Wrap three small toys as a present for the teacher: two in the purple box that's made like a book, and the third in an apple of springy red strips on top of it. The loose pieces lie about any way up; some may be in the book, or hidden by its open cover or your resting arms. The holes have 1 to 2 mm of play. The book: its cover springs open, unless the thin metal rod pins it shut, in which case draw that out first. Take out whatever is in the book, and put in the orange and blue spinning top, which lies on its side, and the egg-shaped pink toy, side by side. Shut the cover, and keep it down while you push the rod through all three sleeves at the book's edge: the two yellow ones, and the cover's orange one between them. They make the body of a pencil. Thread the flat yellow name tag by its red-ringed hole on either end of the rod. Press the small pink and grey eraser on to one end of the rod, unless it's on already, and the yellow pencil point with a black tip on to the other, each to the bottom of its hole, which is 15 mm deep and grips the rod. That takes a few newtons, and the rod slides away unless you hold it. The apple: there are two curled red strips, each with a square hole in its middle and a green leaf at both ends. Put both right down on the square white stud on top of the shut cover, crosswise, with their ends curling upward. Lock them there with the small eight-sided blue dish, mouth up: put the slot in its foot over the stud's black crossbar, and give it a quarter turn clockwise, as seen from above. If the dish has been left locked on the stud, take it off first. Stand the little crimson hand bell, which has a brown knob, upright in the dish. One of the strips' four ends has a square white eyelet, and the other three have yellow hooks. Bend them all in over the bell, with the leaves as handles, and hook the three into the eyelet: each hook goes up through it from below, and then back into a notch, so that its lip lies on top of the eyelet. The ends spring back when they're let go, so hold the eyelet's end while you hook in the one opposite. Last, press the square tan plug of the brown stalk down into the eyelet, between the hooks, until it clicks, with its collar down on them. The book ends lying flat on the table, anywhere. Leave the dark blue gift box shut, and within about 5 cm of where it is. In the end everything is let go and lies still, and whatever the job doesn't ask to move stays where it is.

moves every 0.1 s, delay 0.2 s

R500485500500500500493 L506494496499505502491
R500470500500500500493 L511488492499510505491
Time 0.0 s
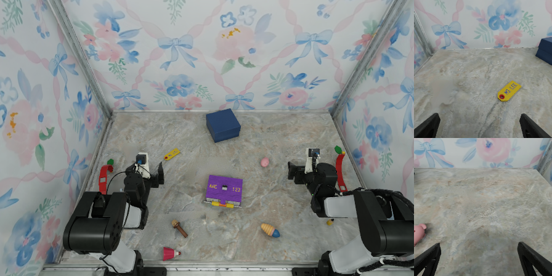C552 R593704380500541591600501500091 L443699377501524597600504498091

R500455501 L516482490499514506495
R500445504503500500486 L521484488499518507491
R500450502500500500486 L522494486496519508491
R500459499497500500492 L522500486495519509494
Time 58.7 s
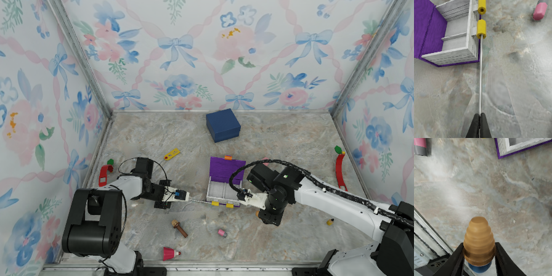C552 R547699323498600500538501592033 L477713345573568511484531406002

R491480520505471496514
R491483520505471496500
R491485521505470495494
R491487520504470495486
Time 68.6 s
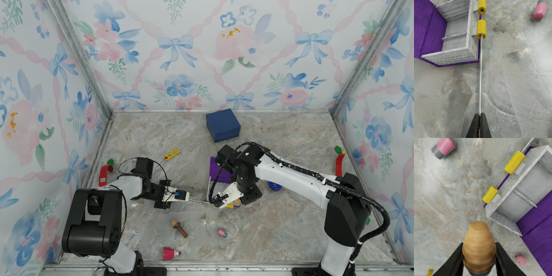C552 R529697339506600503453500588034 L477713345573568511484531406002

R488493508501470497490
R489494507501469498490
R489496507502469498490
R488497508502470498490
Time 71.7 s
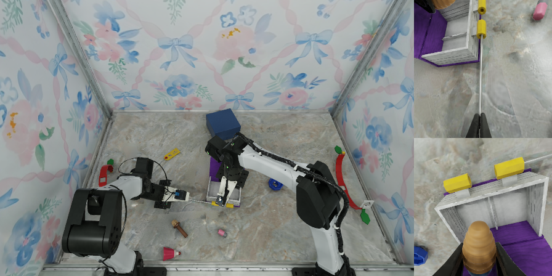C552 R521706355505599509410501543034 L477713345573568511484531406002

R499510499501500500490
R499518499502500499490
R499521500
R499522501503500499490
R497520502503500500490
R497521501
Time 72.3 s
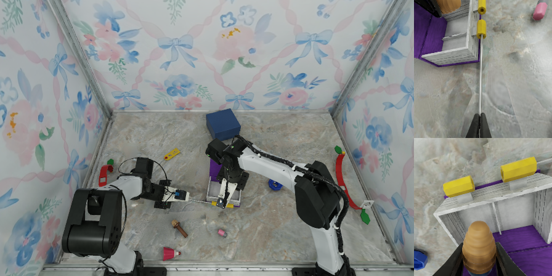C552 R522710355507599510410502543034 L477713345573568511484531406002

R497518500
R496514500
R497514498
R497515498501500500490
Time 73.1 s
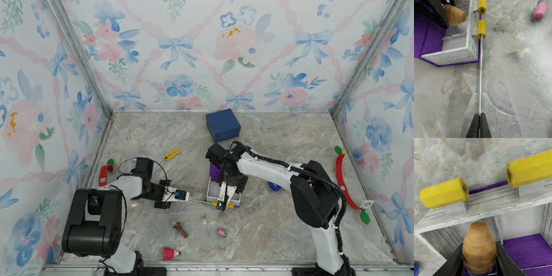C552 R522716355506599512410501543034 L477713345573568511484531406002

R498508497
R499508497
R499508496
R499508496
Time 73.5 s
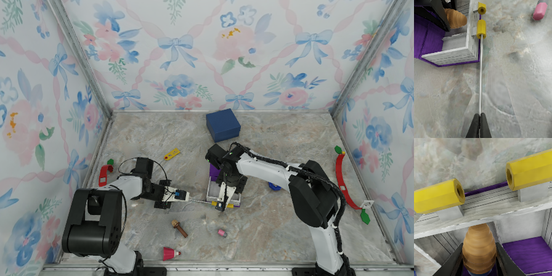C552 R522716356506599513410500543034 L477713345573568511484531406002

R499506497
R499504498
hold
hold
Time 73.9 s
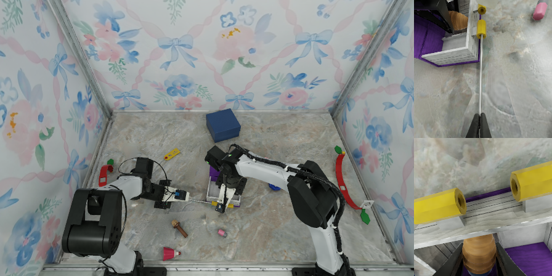C552 R521718355507599512409501543034 L477713345573568511484531406002

hold
hold
R500500500500500499514
R500500500500500499508
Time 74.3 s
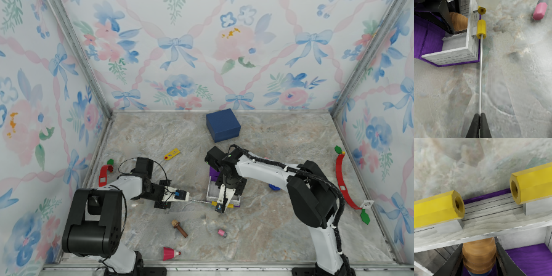C552 R521718355507599512410501543034 L477713345573568511484531406002

R500500500500500500505
hold
hold
hold
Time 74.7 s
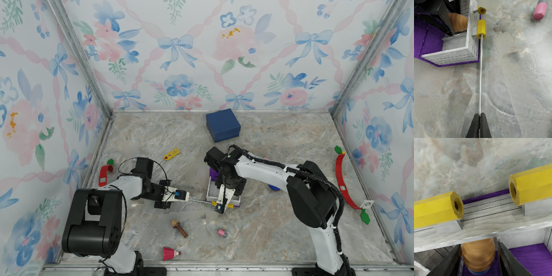C552 R521718355507599513410501543042 L477713345573568511484531406002

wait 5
R500493498
R499486497
R499475497
R500465498
R501454497
R504448494
R515446483
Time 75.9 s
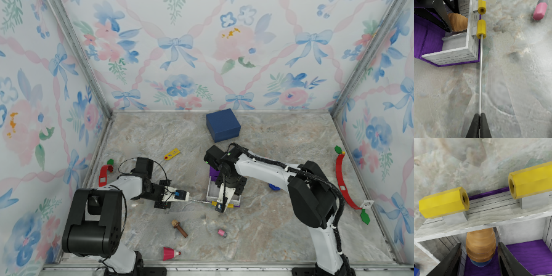C552 R521714355509599512410503543042 L477713345573568511484531406002

R524445474
R531455467
R534469463
R530481466
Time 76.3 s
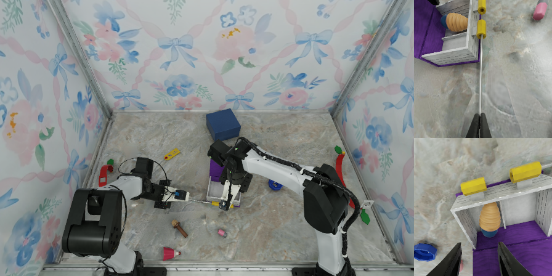C552 R527701349508599513410501543042 L477713345573568511484531406002

R527485474501505501500
R525485481503511502500
R518482494504518504500
R513479505505523504500
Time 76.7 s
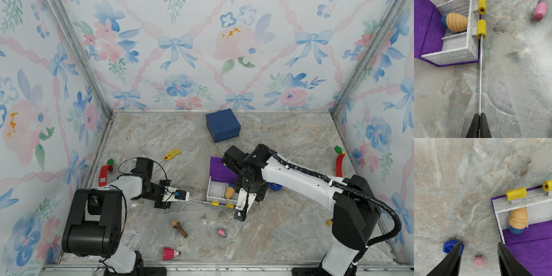C552 R537699340509599511411503546042 L477713345573568511484531406002

R509478513506526505504
R508476516506528505500
R506475517506529505500
R506474517506529505500
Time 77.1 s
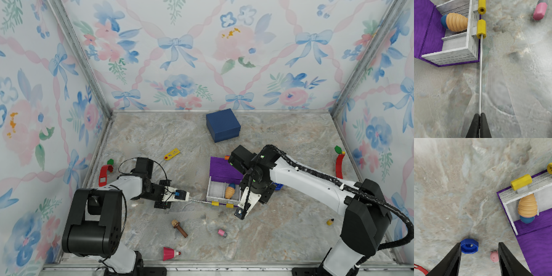C552 R540695341508599512426498568045 L477713345573568511484531406002

R507476516506529504500
R508480516505529503500
R507482516504528503500
R507483516504529503500
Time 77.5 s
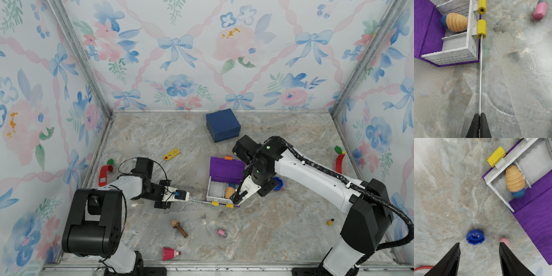C552 R542690346507599514445492583045 L477713345573568511484531406002

R507483517505529503500
R508484516505529503500
R508485516505529504500
R508486517505529504500
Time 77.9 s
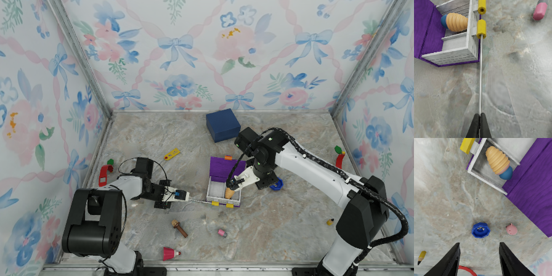C552 R543687350509599514470489595045 L477713345573568511484531406002

R507487517505529504500
R506488518505529504500
R506489517506529504505
R506489517506529504505
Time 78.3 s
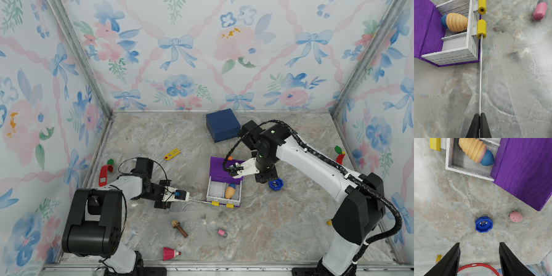C552 R546686355510599514500486599046 L477713345573568511484531406002

R507490517506529504500
R506490519506529504500
R506492519506529504500
R506492519506529503500
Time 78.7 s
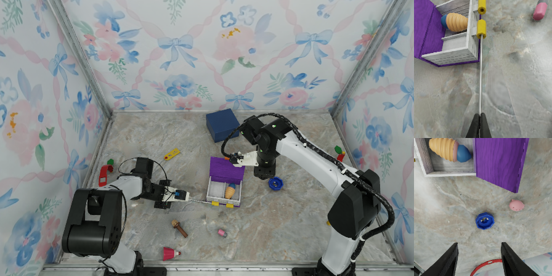C552 R548685359511598513524484596050 L477713345573568511484531406002

R507494518506529503500
R507494518507529504500
R507495518507529504500
R506495520507529504500
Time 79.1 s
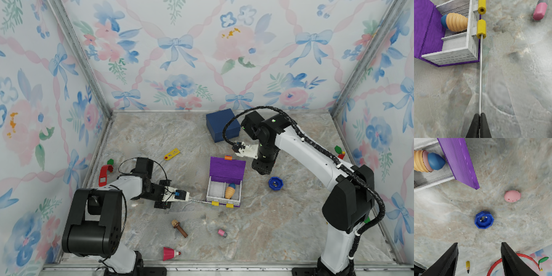C552 R550686363513598512550483585050 L477713345573568511484531406002

R505497522508529504500
R506498521507529504500
R506499520508529504500
R505499522508530504500
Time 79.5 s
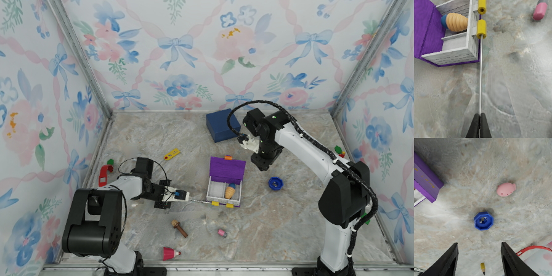C552 R552688367514598511571482568050 L477713345573568511484531406002

R504500523509530504500
R504501524509530504500
R505503524509529504500
R505503525510529504500
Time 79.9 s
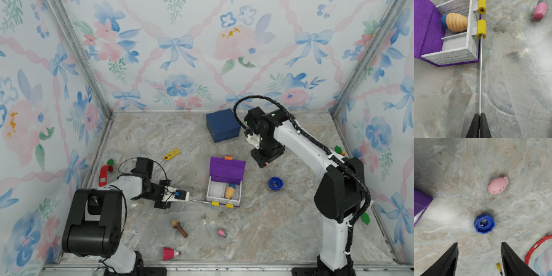C552 R554692371515598509587482545050 L477713345573568511484531406002

R504503525510528504500
R504503525510528504500
R503504525510527504500
R503504525510526504500
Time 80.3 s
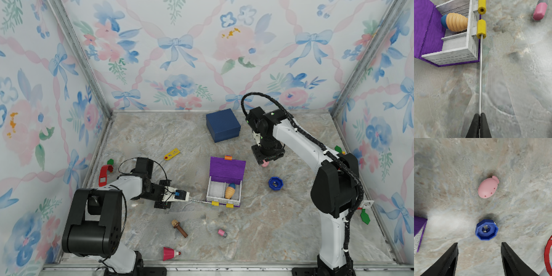C552 R556696375516598508596482520050 L477713345573568511484531406002

R503506524509526504500
R503506525509525504500
R503508525509525504500
R503508524509523504500
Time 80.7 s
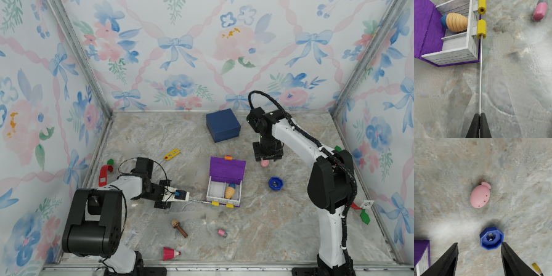C552 R559702379517598507598484493050 L477713345573568511484531406002

R501506521509519504500
R500504519509516503500
R499503517508513503500
R500504514506511502500
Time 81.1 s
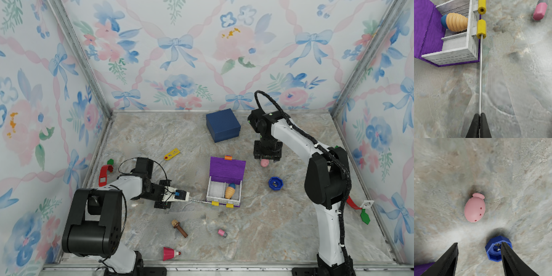C552 R559706383516598508596486475050 L477713345573568511484531406002

R501505513505510502500
R502505512505509502500
R502504512505509502500
R501504511504508502500
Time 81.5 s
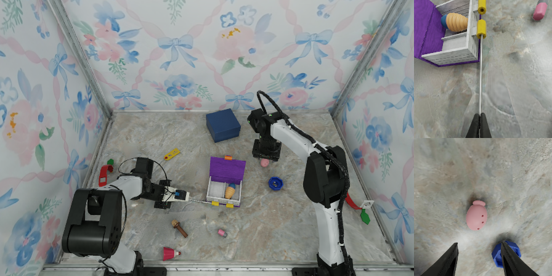C552 R560708384516598509594487467050 L477713345573568511484531406002

R501503509504506501500
R500501507503504501500
R500498507504502501500
R500497507503502501500
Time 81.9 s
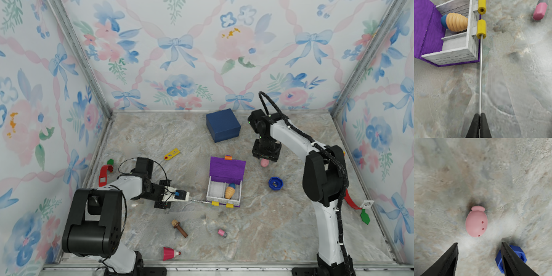C552 R560710385516598509592488462050 L477713345573568511484531406002

R500497507503501501500
R500496506503501501500
R500496506503501501500
R500497505
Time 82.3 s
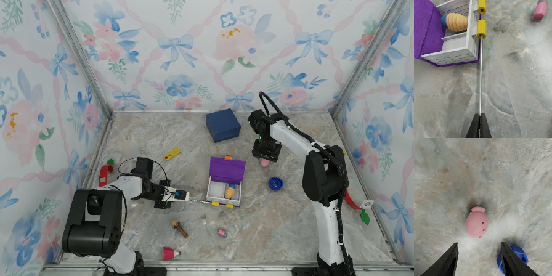C552 R560710386516598509591489461050 L477713345573568511484531406002

R500497504
R500497503
R499497502
R499497501
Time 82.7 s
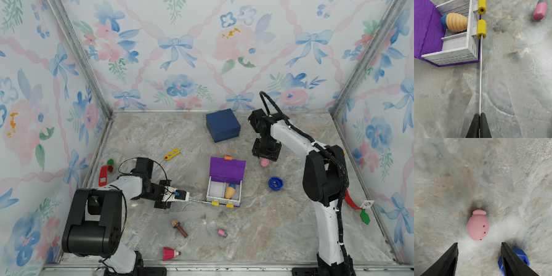C552 R560710387515598511591490460050 L477713345573568511484531406002

R500497501
R499497501
R500497501
R500497501
R500497501
R500497501
R500498501
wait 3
R501507501500505500500
R501513502501509500500
R502518502501511499500
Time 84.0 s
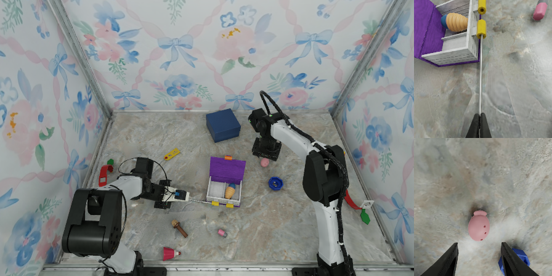C552 R560710387515598511591491459050 L477713345573568511484531406002

R503521501500510499500
R504524499498508498500
R505527497497505498500
R506528496496503497500
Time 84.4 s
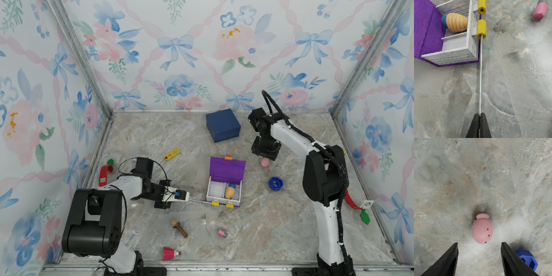C552 R559710389514598514587494451050 L477713345573568511484531406002

R507527496496502497500
R506526497497502497500
R507526496496502497500
R506523495496502497500
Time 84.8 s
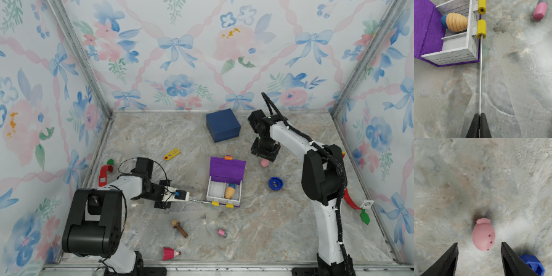C552 R560713389515598513586494450050 L477713345573568511484531406002

R505520495496501497500
R505518494496501498500
R505517494496501498500
R505517493496501497500
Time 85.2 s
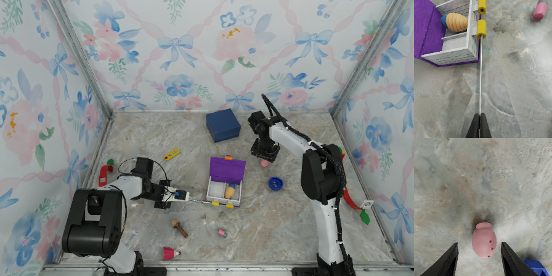C552 R560715390515598513586494449050 L477713345573568511484531406002

R505517493496500497500
R504515493496500498500
R503510496
R501503499
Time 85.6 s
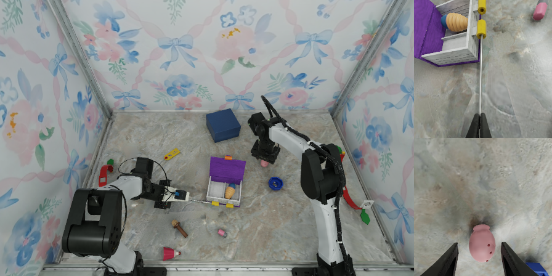C552 R561718388516598510585491449050 L477713345573568511484531406002

hold
hold
hold
R500499500501500500474
R500499500501500500474
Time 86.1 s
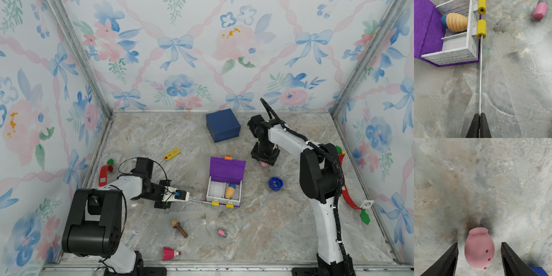C552 R561719388517598509585490449050 L477713345573568511484531406002

R500499500500500500485
R500499500500500500492
R500499500500500500492
R500499500500500500492
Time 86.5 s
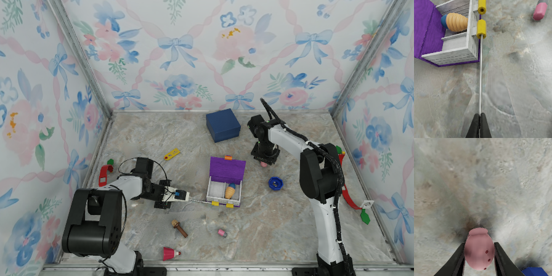C552 R561720388517598510585490449032 L477713345573568511484531406002

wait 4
R500492500
R500485499
R500477499
R500471501
R497460498501497501490
R495452494501494502490
R492440487501487503490
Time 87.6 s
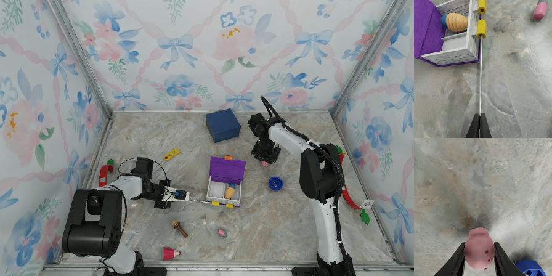C552 R561716388517598508585489449032 L477713345573568511484531406002

R489431480501482505490
R488429474501477506490
R485434468501474507490
R483443463500471507490
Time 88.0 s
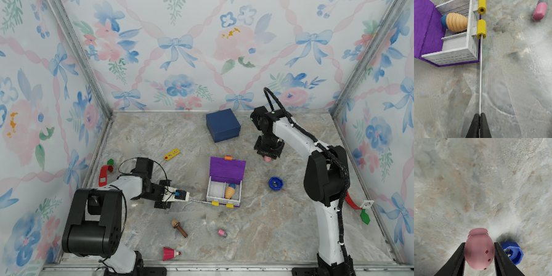C552 R562701384516598510590490458032 L477713345573568511484531406002

R483451460499469506490
R486458456499468506490
R487461455499468506490
R489462454500468506490
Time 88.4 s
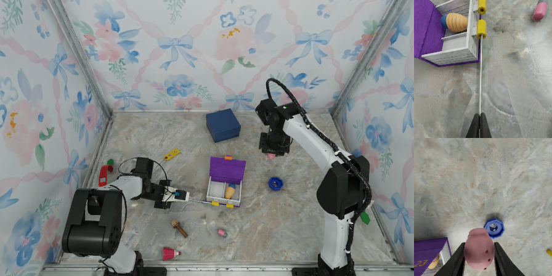C552 R559685375508599515598494483032 L477713345573568511484531406002

R488462456501468506490
R488470457501468506490
R487478458501468505490
R478497470500468504490
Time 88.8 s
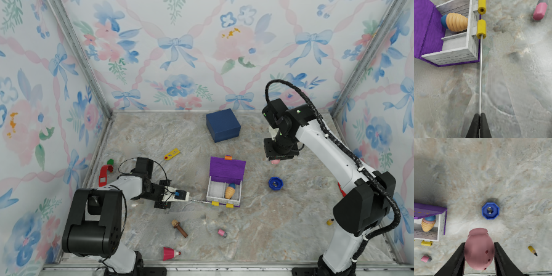C552 R558675363501598517599497510032 L477713345573568511484531406002

R469511483500468503490
R460518495501468502490
R456519501502468502490
R454518504503468503490
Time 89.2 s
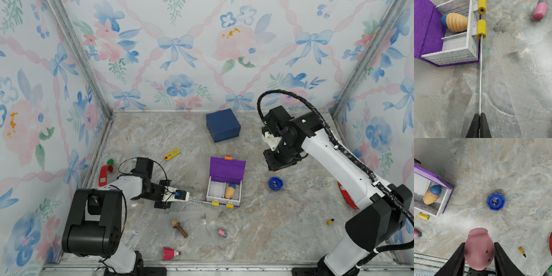C552 R553676355498599515592496538032 L477713345573568511484531406002

R455520503502469502490
R455519500502469502490
R455519498502469502490
R455519496501469502490
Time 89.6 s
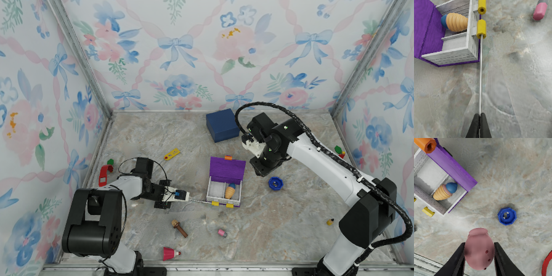C552 R542682356495599516578494562032 L477713345573568511484531406002

R455520494501469502490
R455520493501469502490
R454519491502469503490
R455519489501469503490
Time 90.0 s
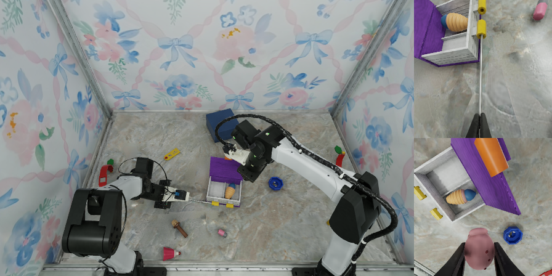C552 R531688355493599515557492582032 L477713345573568511484531406002

R456521487501469503490
R457524491501472502490
R460524495500477503490
R466521498500482503490
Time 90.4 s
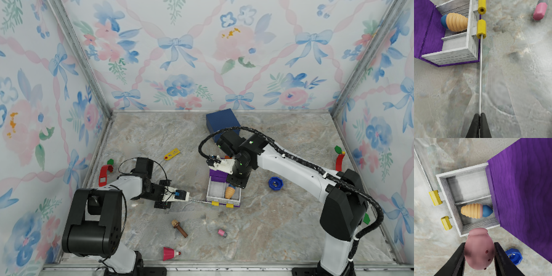C552 R521695352491599514533489594032 L477713345573568511484531406002

R471515503500488504490
R474509506501492506490
R475505507501494506490
R477503507500496506490
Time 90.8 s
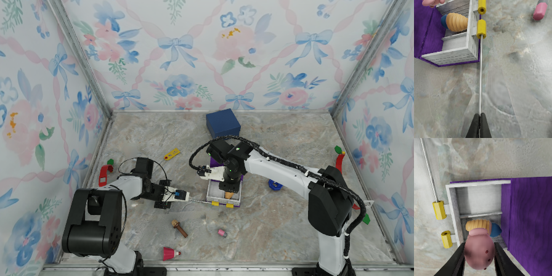C552 R516703353492599513522489597032 L477713345573568511484531406002

R478502506500496506490
R480502505500497506490
R481502504499497505490
R481502504499497505490
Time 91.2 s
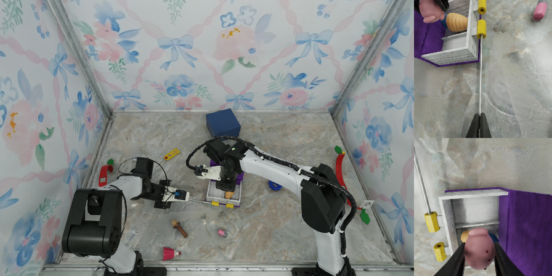C552 R513705355491599513521489597032 L477713345573568511484531406002

R482502504499497505490
R485500501499497505490
R486498500499497505490
R486496500500497506490
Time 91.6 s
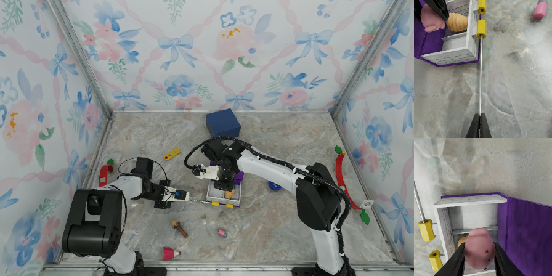C552 R512707356491599513521489597032 L477713345573568511484531406002

R486496500499497506490
R486496500499497505490
R487497499499497505490
R489497499499498504490
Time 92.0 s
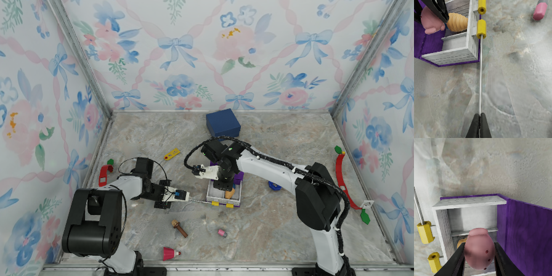C552 R511707356490599513520489597032 L477713345573568511484531406002

R493499498499498503490
R495499499
R497500499
R498500500
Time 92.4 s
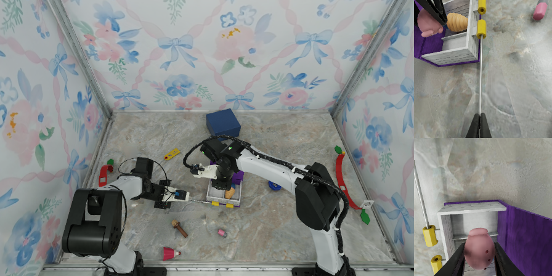C552 R509706356486598512519491598032 L477713345573568511484531406002

hold
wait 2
R500510499501500502490
R500519498501499503490
R502522497501499503490
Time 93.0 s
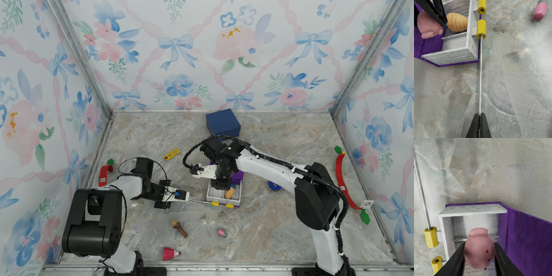C552 R508706357485598513519490598032 L477713345573568511484531406002

R502519497501499504490
R499513500502499505490
R499510501502499505490
R500506501502500504490
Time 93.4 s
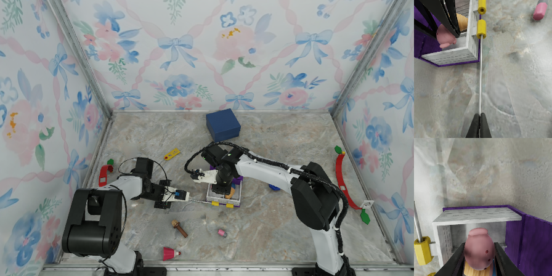C552 R508715355483598512517491598032 L477713345573568511484531406002

R501503501502500504490
R503503501
R504504500
R504504501
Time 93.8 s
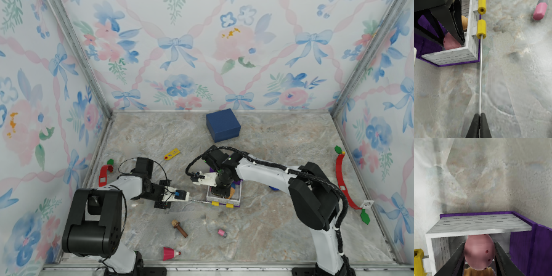C552 R507718355480597513517491598032 L477713345573568511484531406002

R504504501
R505503500
R505502500
R506502500
